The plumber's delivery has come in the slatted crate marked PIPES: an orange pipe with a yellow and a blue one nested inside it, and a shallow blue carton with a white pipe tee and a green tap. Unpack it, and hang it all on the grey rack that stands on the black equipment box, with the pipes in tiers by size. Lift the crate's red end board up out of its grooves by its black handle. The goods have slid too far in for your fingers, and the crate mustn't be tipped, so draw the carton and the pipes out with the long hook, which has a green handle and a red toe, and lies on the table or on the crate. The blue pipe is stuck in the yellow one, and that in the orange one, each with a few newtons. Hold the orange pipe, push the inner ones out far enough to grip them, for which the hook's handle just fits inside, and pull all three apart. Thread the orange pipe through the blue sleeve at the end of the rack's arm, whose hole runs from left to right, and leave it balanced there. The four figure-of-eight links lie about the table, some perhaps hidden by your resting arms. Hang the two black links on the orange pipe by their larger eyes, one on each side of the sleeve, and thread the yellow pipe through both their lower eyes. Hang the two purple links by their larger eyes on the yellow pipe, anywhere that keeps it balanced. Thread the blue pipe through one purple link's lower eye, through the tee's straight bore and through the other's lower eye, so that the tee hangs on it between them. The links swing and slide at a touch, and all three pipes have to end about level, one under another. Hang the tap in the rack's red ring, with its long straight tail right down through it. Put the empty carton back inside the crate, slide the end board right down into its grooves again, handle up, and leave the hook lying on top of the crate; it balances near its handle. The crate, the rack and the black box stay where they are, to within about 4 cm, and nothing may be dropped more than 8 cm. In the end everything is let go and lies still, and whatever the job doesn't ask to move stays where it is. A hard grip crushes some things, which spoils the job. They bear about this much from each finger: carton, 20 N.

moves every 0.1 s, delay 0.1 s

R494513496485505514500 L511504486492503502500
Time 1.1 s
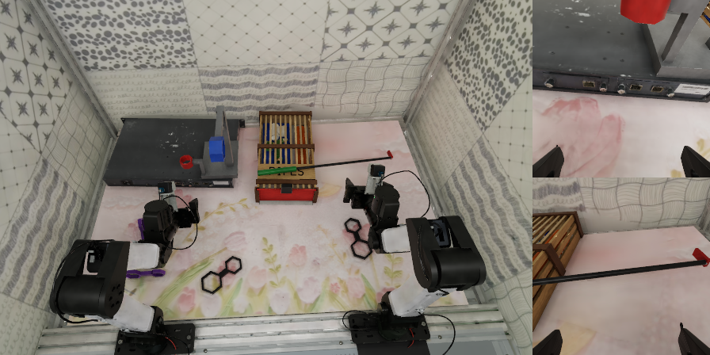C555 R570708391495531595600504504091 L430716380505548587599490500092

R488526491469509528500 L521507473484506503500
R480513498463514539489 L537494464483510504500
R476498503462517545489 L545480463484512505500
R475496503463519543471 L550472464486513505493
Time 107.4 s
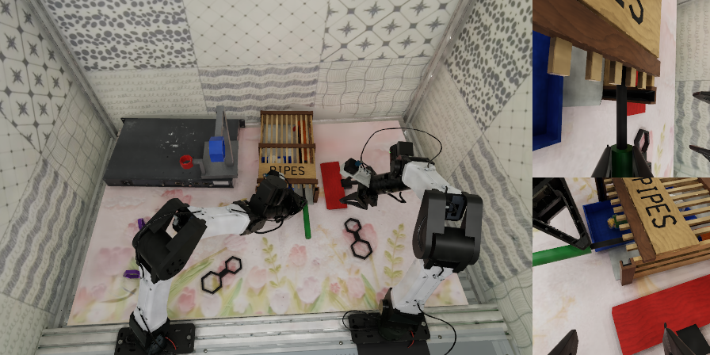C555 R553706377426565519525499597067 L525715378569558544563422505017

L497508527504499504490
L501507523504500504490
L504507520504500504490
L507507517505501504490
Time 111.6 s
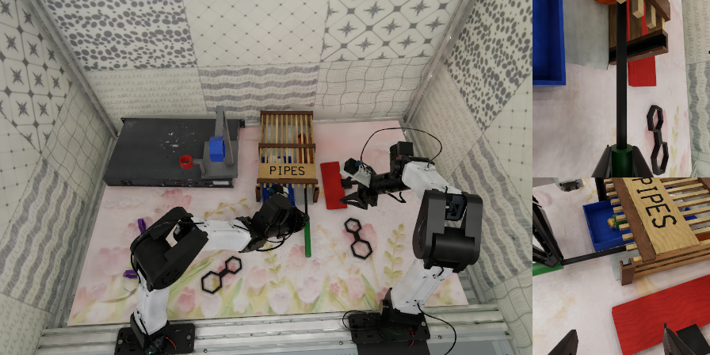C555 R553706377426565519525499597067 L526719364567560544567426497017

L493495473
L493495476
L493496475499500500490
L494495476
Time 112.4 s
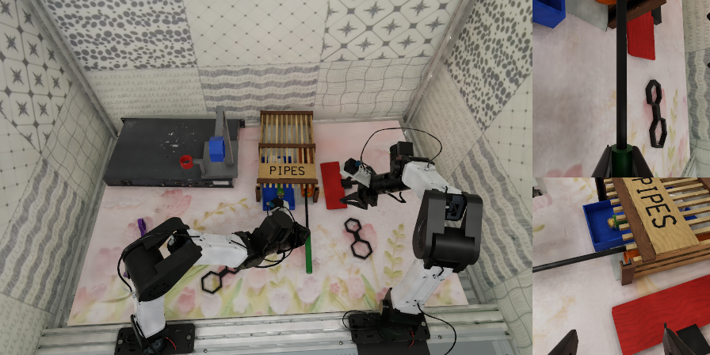C555 R553706377426565519525499597067 L526719353567560544567426498017

L494496482
L494496482499502500490
L494496484
L494496487
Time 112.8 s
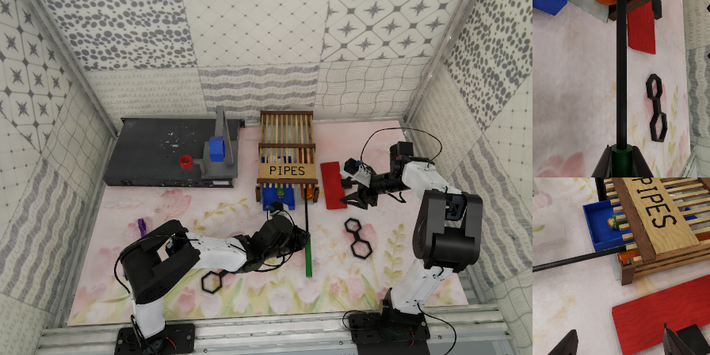C555 R553706377426565519525499597067 L526719350567560544568426497017

L494496489
L494497490
L495496490
L496497491
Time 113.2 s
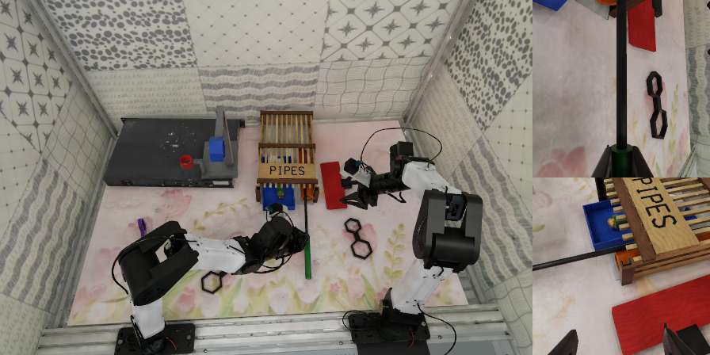C555 R553706377426565519525499597067 L525718349567560543567426497017

L498498495
L499500497
hold
hold
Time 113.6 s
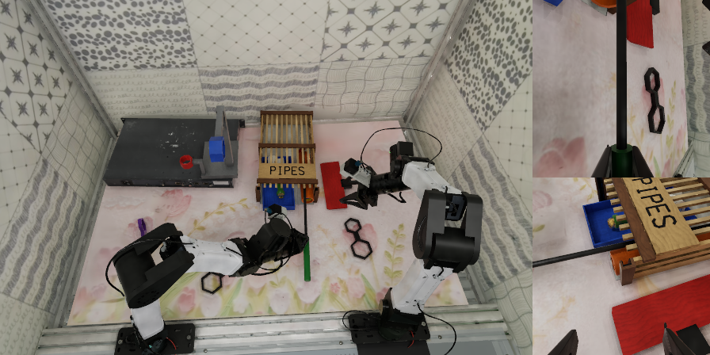C555 R553706377426565519525499597067 L525717348568560543567426497017

L500501496500499501490
L500501492500498501490
L501501483500497501490
L501501476500496500490
L499501469500496500490
L497502466500495500490
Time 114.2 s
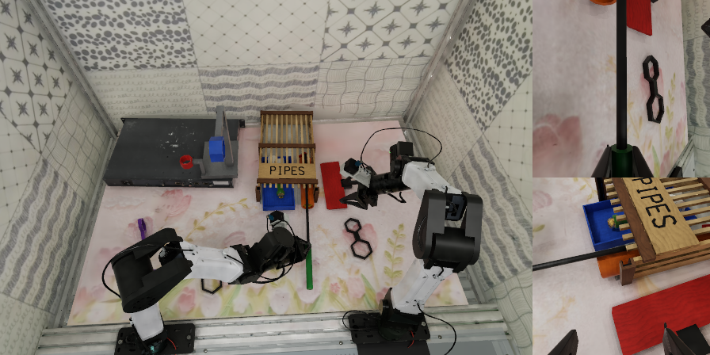C555 R553706377426565519525499597067 L526717339568560543568426497017

L495501466500495500490
L495501467500494499490
L494501468500494499490
L493502468501494500490
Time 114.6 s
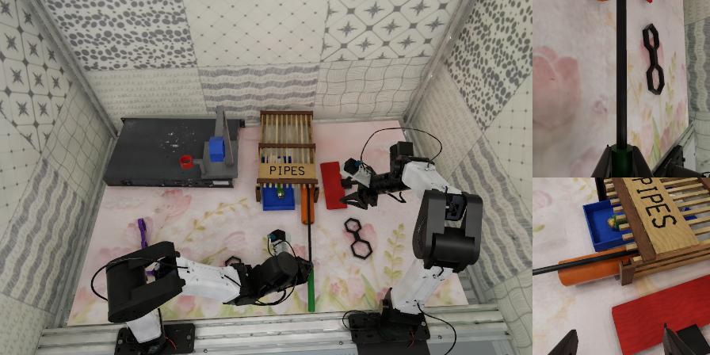C555 R553706377426565519525499597067 L526718325568561542568426497017

L493502468500494500490
L493503467500494500490
L493504469500494501490
L493504475501494501490
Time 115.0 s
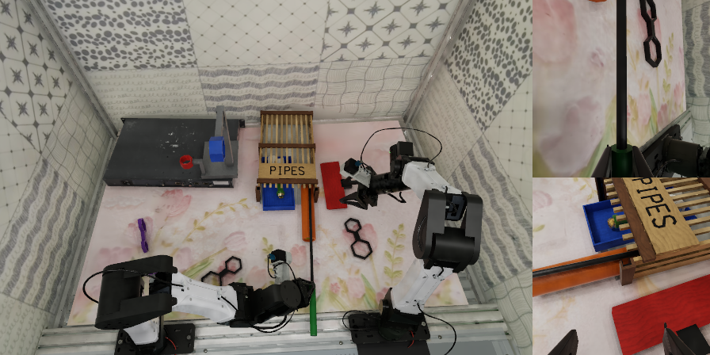C555 R553706377426565519525499597067 L526717310568560541567426497017

L493504485501494501490
L493504490501495501490
L493505493502495501490
L494505493502496502490
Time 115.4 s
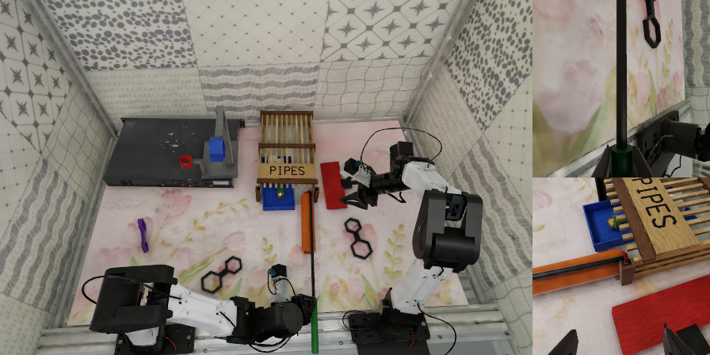C555 R553706377426565519525499597067 L526718304569560541566425497017

L495505494502497502490
L495504500502496502490
L496504502502496502490
L496504501502496502490
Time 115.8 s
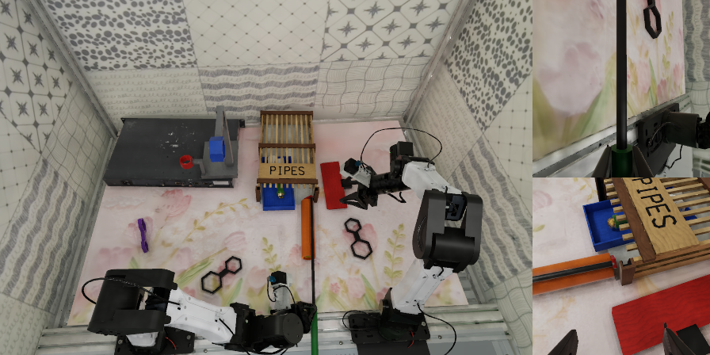C555 R553706377426565519525499597067 L526718300569560541566425497017

L496504498502497502490
L496504497502497502490
L497503498502497502490
L497503501502497502490
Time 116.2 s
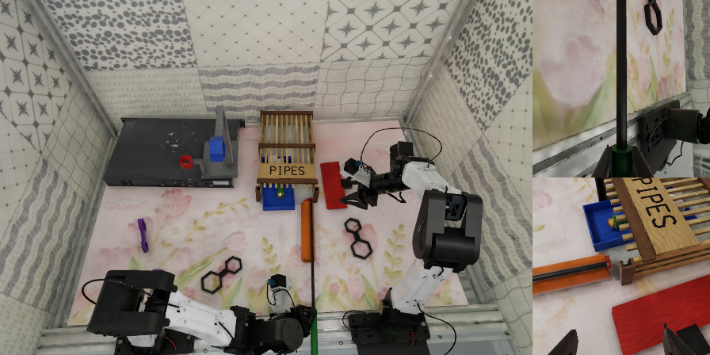C555 R553706377426565519525499597067 L526718297569560540567426497017

L498503504502497501490
L498503505502496501490
L498502505502496501490
L498503505502496501490
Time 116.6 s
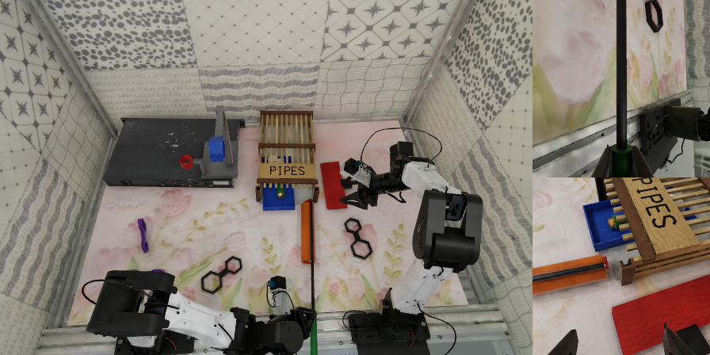C555 R553706377426565519525499597067 L525718297569560541567426497017

L498503505502497501490
L499502505502498501490
L500503504
L500503503
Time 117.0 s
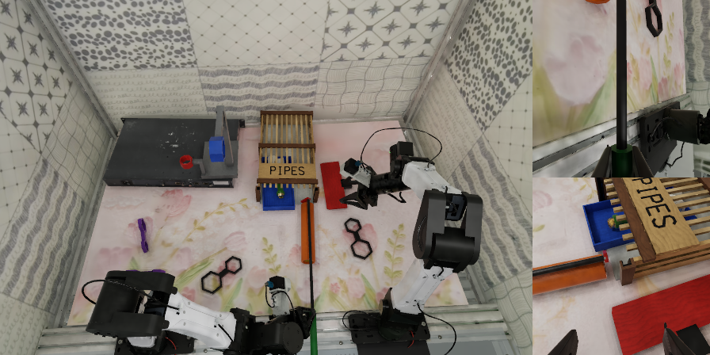C555 R553706377426565519525499597067 L525718298568560543567425498017

L500503502
L500503501
L501502500
hold
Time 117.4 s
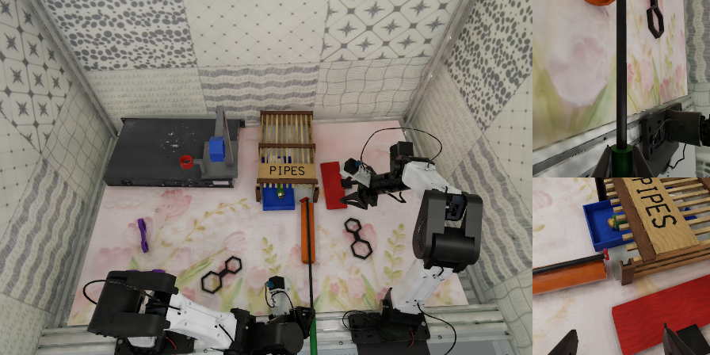C555 R553706377426565519525499597067 L525719298567560543567426498017

hold
hold
L501498500
hold
hold
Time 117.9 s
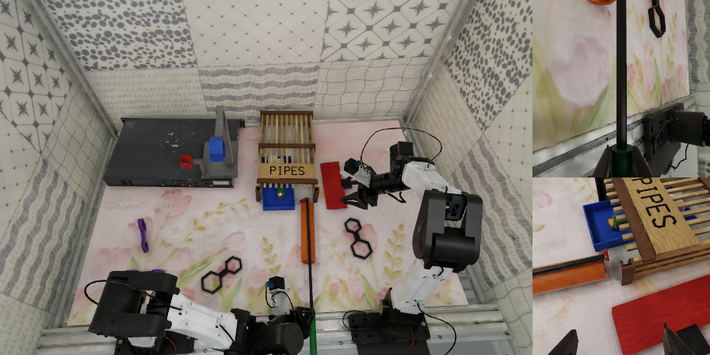C555 R553706377426565519525499597067 L525719298567560543568426497017

L501499499
L501499499
hold
L493503503502500508490
L485507507503500517490
L480496507505500525490
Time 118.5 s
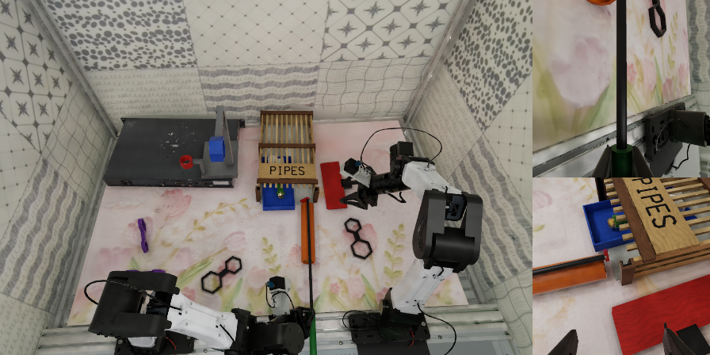C555 R553706377426565519525499597067 L524719298564563544571430496017

L475485508506499530490
L479467505507499529490
L481455504508498527490
L482456518506498521490
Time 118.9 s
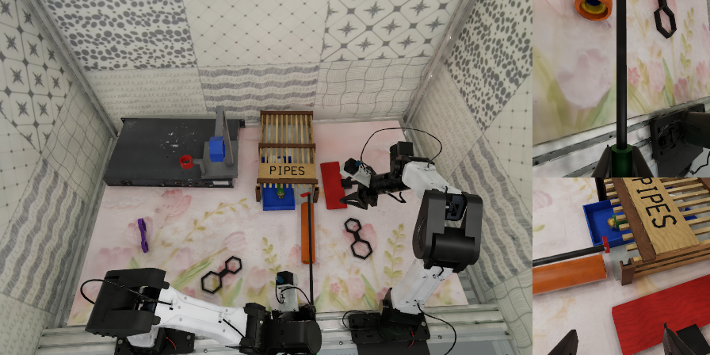C555 R553706377426565519525499597067 L526709299550574546584447494017

L482462532504497516490
L476473549502495513490
L476474560500493510490
L476475563498492507490
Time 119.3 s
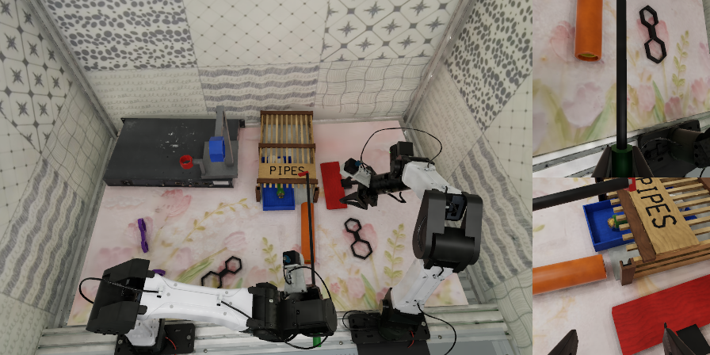C555 R553706377426565519525499597067 L523698312538577551590456499017

L478474562497491506490
L478479563497489506490
L478484565497487507490
R502503498497501499500 L479492566496486509490
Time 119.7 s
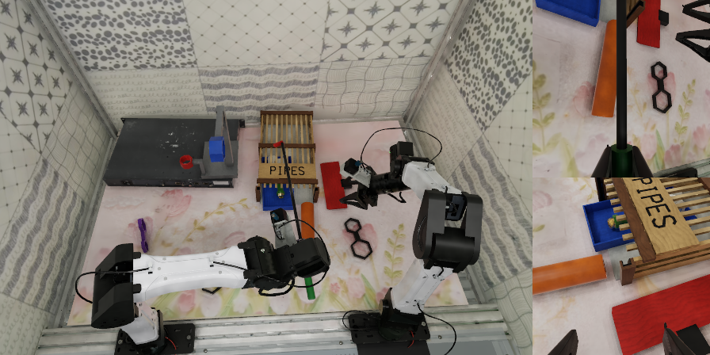C555 R553706377426565519525499597067 L518689332530578555590457511017

R504505497494503498500 L480501566495485511490
R507508482483510489500 L480505564494486511490
R509511467472517481500 L479504562493486510490
R511508451466528472500 L479501559493488509490
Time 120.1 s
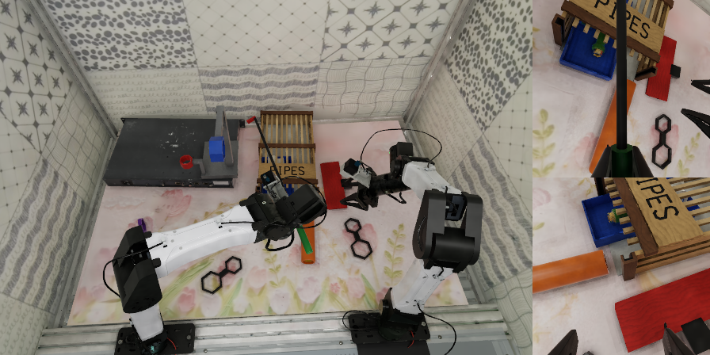C555 R554707375430569518529505596067 L513685357515580559588462529017

R511504438464536466500 L480501557493489509490
R513502434472546464500 L480503554493491509490
R517502436481554462500 L480505551493492509490
R512501446497562468500 L485504547494493506490
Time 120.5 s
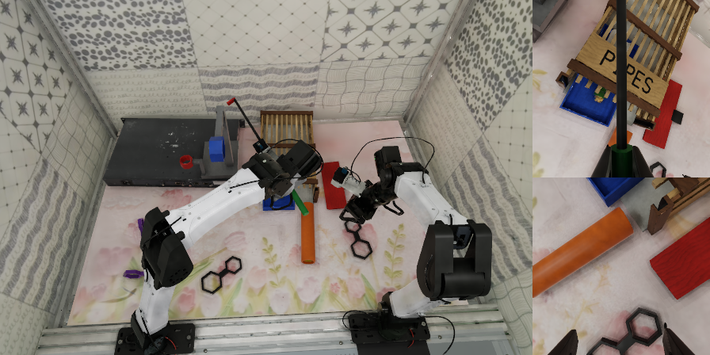C555 R553706356463592513563514577067 L507682383503581559584466543017

R507498458513567474500 L490502543496493503490
R485501481527565487500 L493505523496496503490
R465502502538562498500 L494509504495499504490
R450508511542553507500 L492512492494501505490
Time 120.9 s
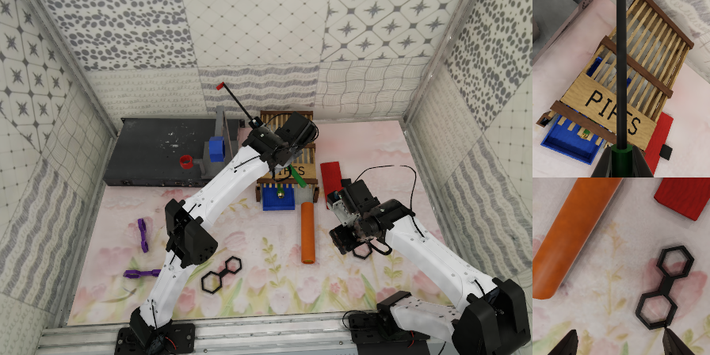C555 R545708340493594532590492543067 L505680396499580560580465549017

R441511512545546513500 L496510491495501504490
R449510511543538516500 L498509493496501502490
R461505513539532518500 L498508493496501502490
R481494518530525516500 L499508494496500502490
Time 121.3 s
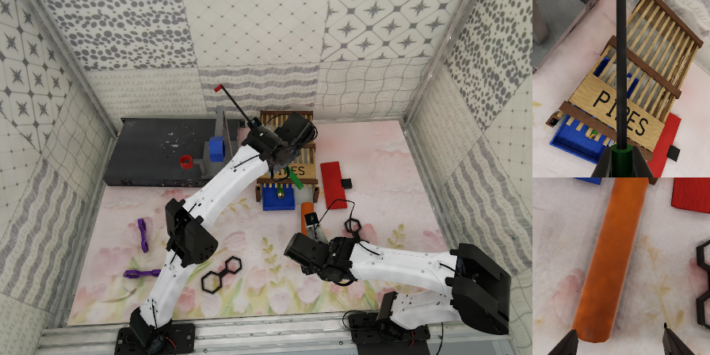C555 R529716336500582557597486519067 L504681395497581558581468549017

R492488519522518512500 L499505496
R499486516516512508500 L500503498
R502489512512508504500 L502502500
R502492509509505502500 L502501500
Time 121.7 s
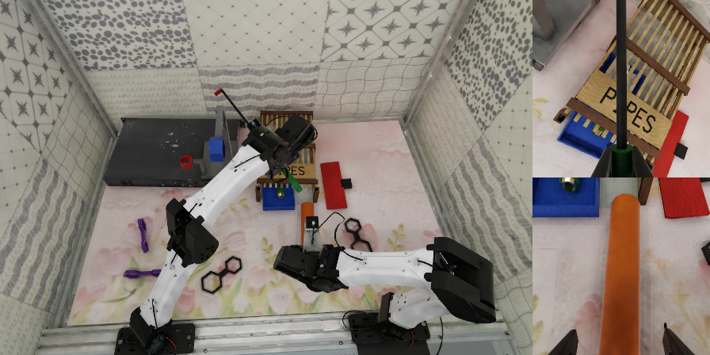C555 R525716339501573569600497502067 L503682394496583555582471549017

R503493507508504500500 L502500501
R503495506507502499500
R503497504505501499500
R502498502
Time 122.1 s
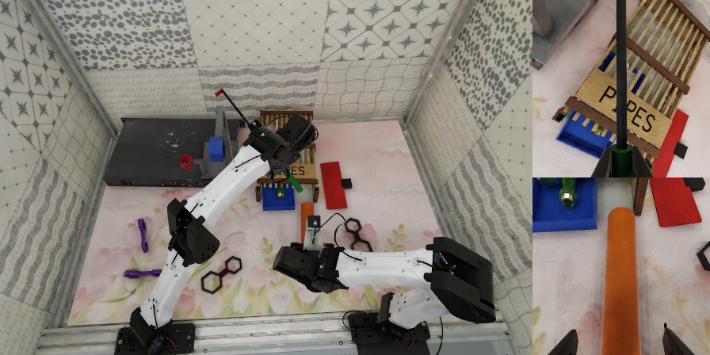C555 R525714341502568573600498498067 L504682394496583555582471550017

R501499501
hold
hold
hold
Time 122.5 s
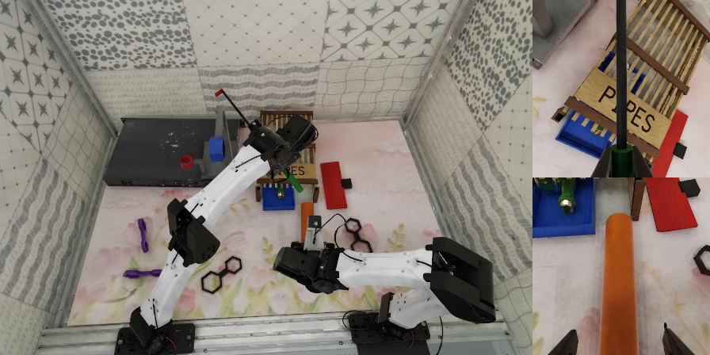C555 R525714341503567574600498498067 L504682394496583555582470550017

hold
R495505506500499502500
R490509512501498504500
R491517517501499503493
R494520518500499502493
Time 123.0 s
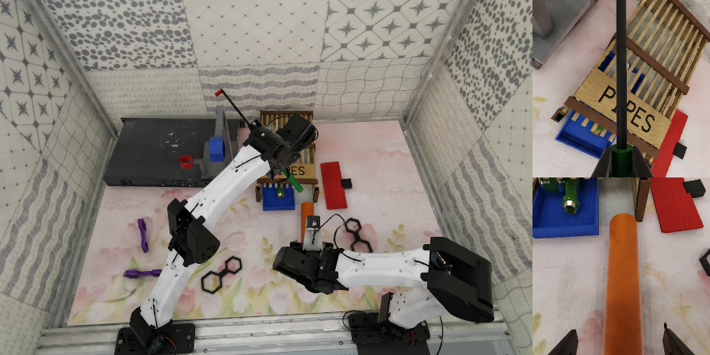C555 R524715343501566575600499499066 L504682394496583555582470550017

R495520516
R494512511499499503500
R494510509498499503500
R496510507498499502500
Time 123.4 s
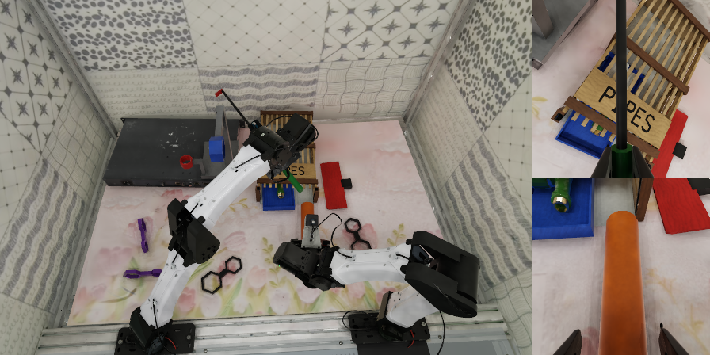C555 R525721347503565576600498498061 L504682394496583555582470550017

R499512506497499501500
R500513504497499500500
R499511503497499501500
R499510504497500501500
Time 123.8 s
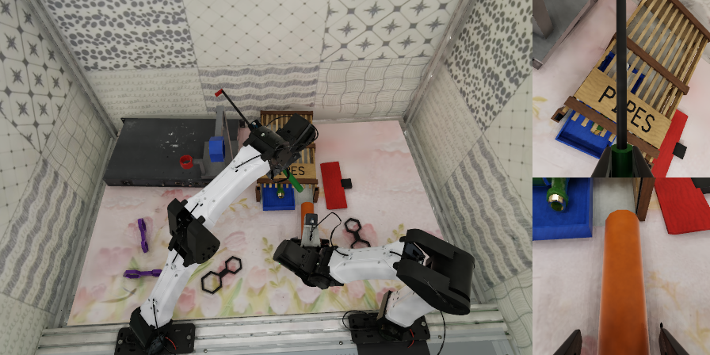C555 R525723349503565576600497498061 L504682394496583555582470550017

R500511504497500501500
R501512504496500501500
R500510502496499501500
R498507501497499502500
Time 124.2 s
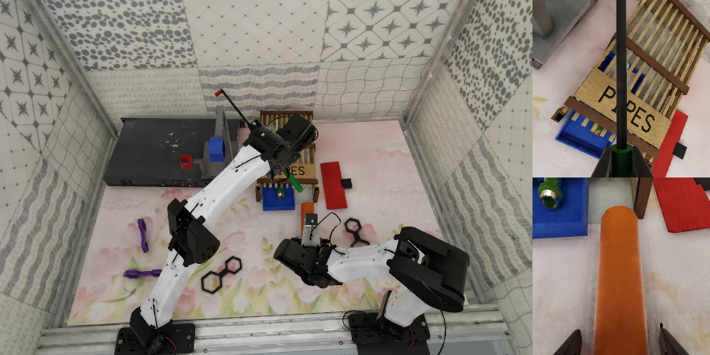C555 R526725350505565576600496497061 L504682394496583555582470550017

R497505500497499502500
R498505500497499501500
R498505500497499501500
R498505500497499501500
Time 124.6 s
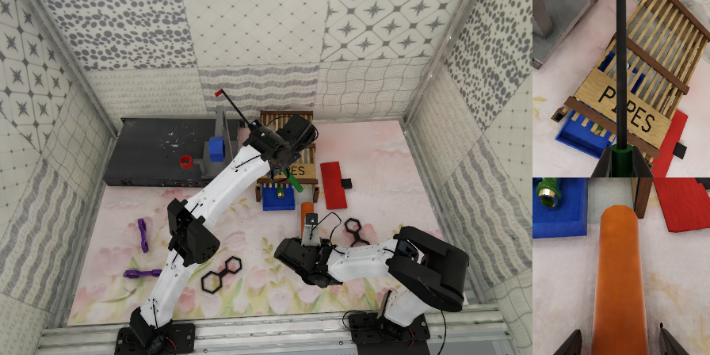C555 R526725350504565575600497497061 L504682394496583555582470550017

R498504500497499501500
R498502500
R498501500
hold
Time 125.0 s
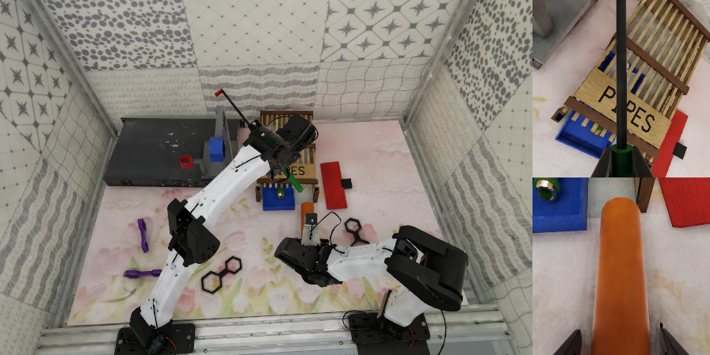C555 R526727350503568574600497498061 L504682394496583555582470550017

hold
R499499501
R500498501
R500498501
R500498501
R499498501
R499498501
R499498501
R499498501
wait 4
R500500500501500500460
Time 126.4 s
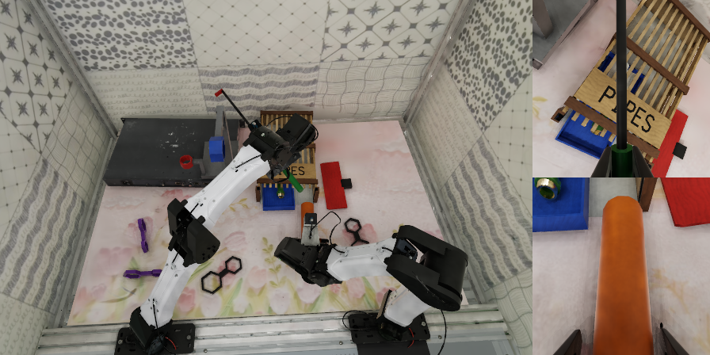C555 R525727350503568573600497498061 L504682394496583555582470550017

R500500500501500500460
R501500500501501500460
R500500500500500500460
R500500500500500500460
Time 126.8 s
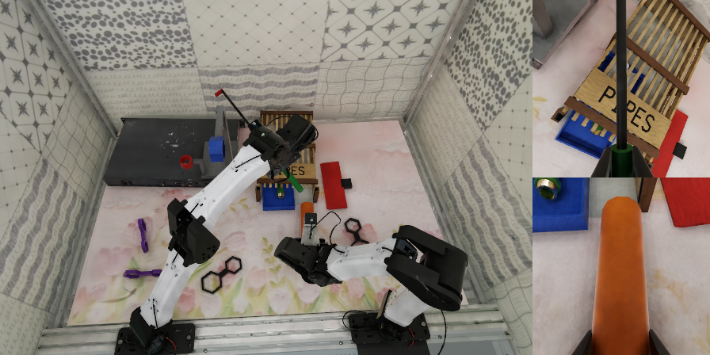C555 R525727350503568573600497498041 L504682394496583555582470550017

R500500500500500500460
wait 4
R506494496499501498490
R512488491497503495490
R509474482496501495490 L506496504503501496490
R504461475497500497490 L511493509505501493490
R498455464495490510490 L517489513511501483490
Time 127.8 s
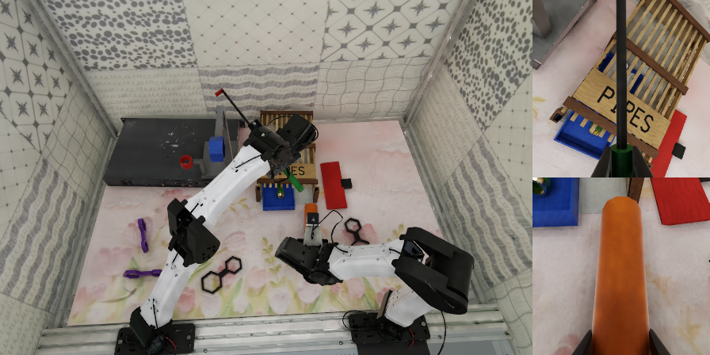C555 R527722346506570571600493499041 L505683395497583556581469549017

R498455457491482520490 L519482514517501474490
R507466449486471530490 L515479509521502465490
R511480442482460534490 L515463510526502457490
R513485439484454537490 L512457511529502453490
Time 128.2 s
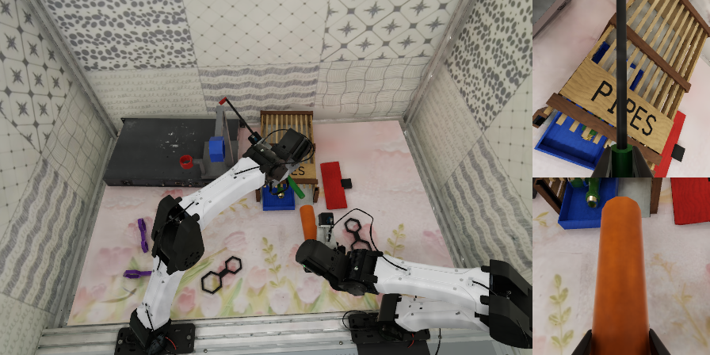C555 R529706333468571563595526518041 L505693393509577563576454546017

R509480438487451539490 L511459511529501454490
R509469459495462541490 L508476505524502459490
R511461479499471544490 L506490499520502465490
R505464496499479540490 L508494495514503475490
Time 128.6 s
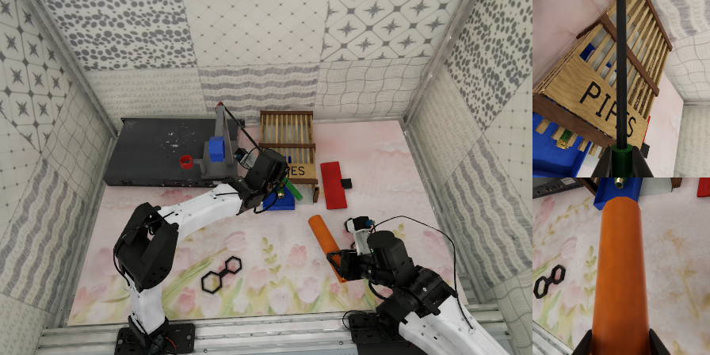C555 R541703327440566546580553528041 L502698392528560575557427537017

R496459510502483538490 L510489494511503482490
R486454511509484533490 L513473499510503486490
R479455506515483524490 L511470501509503488490
R477462498517483516490 L509474500507503490490
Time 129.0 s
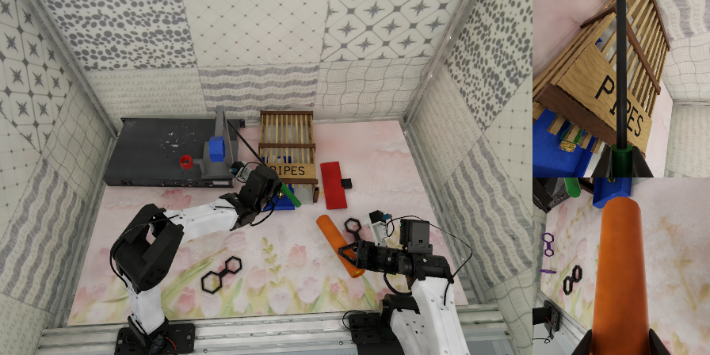C555 R545701330426555538565573520041 L502701392532553578551421534017

R483468498515488512490 L507477498505503492490
R487473500512491509490 L506480497505503493490
R489477500510492508490 L506481496504503494490
R490479500509493507490 L505482496504503495490
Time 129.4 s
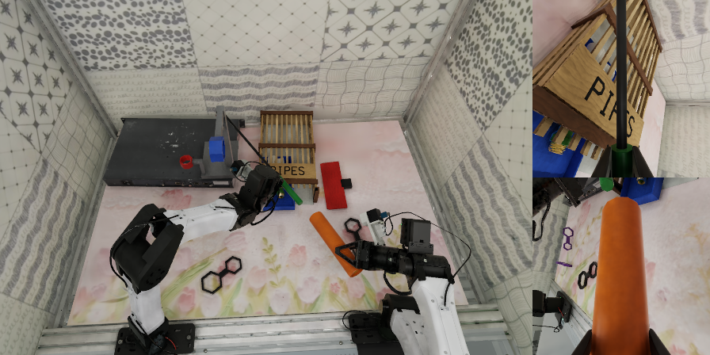C555 R543697330422549538560574529041 L503700392533551579549419532017

R491484499506495507490 L505483498503502495490
R493489498503496505490 L504488499503502497490
R495494498501497504490 L502496499
R497498498 L500503499
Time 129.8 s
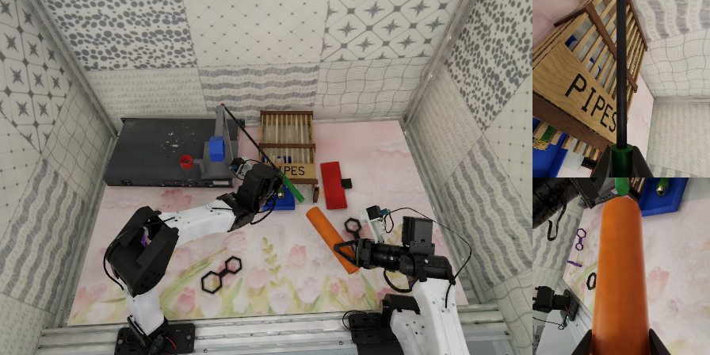C555 R541693330417542537555575538041 L504694391537546581545415527017

L499505499
L499503500
R501502500 L499503500
R501502500 L499503500
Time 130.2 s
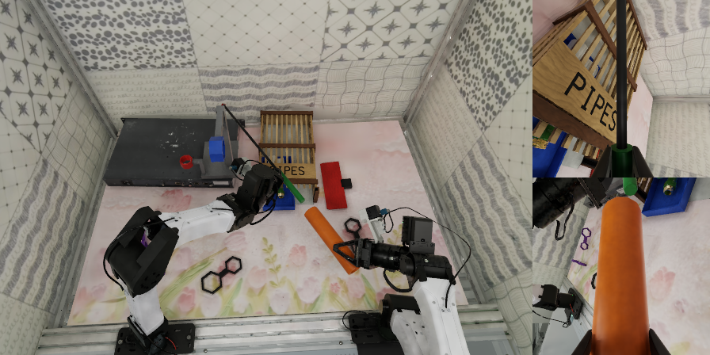C555 R541692329416541537553575538041 L504694391538546580545415528017

R501502500 L499502500
L499502500
L500502500
L499502500
